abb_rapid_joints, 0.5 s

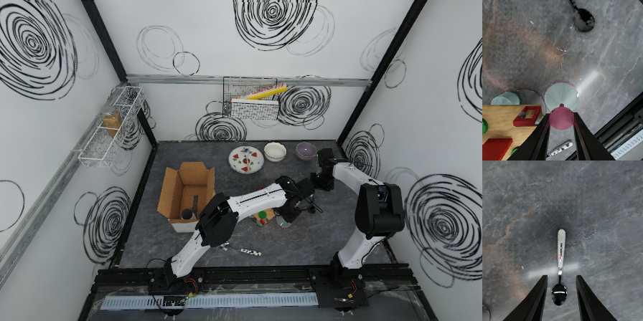R joints 0 102 71 -45 3 13, 372 -306 74, 24 -6 -97, -21 -98 1, 41. L joints -63 128 115 -65 -3 -13, 221 -129 97, 13 -18 -98, -76 -65 1, 34. Camera -138 82 884, 64 -3 -77, -2 -100 2
T_ROB_R: MoveAbsJ [0.2,101.6,70.6,-45.2,2.8,13.0], vmax, fine, tool0;
T_ROB_R: g_MoveTo 41.1;
T_ROB_L: MoveAbsJ [-63.5,128.1,114.9,-64.6,-2.6,-13.4], vmax, fine, tool0;
T_ROB_L: g_MoveTo 33.6;

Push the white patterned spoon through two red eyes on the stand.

T_ROB_R: g_MoveTo 40.6;
T_ROB_L: MoveAbsJ [-63.3,125.8,113.6,-66.5,-2.7,-12.5], vmax, fine, tool0;
T_ROB_L: g_MoveTo 23.0;
